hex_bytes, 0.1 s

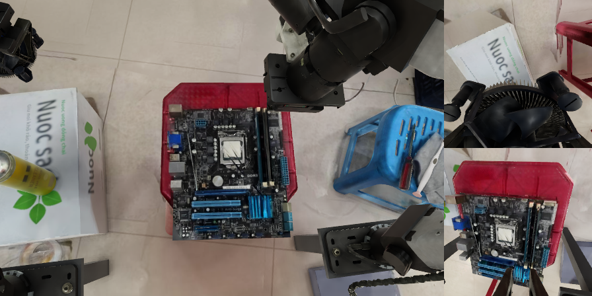R 112 427 193, -18 98 5, 98 17 6, 18. L -340 487 305, 0 100 -3, 97 0 -23, 87. Camera 1025, 6 96 28, 100 -6 0

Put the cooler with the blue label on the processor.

84593F7A87BF82A7F3D1D83293E7C680A8079297EB
